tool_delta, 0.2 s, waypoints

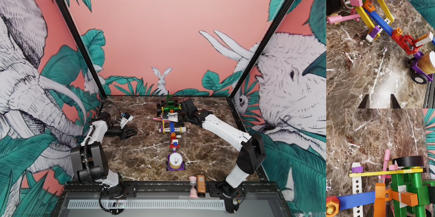R 62 684 476, -55 73 42, 4 -47 88, 12. L -163 722 399, 81 54 22, 51 -48 -72, 23. Camera 880, 1 77 63, 100 -2 0

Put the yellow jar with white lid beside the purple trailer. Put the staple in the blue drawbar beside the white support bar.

R471481515530480507488 L497489518514503532501
